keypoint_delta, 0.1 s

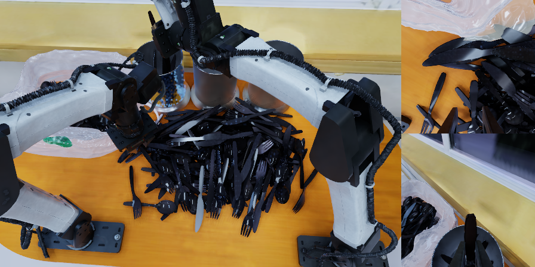R -110 457 538, -62 39 68, 74 0 67, 11. L -169 645 324, -1 100 -2, 80 2 60, 26. Camera 711, -2 87 49, 100 2 0

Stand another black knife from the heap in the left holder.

R495537501502493506495493500 L503517503505499507498500500
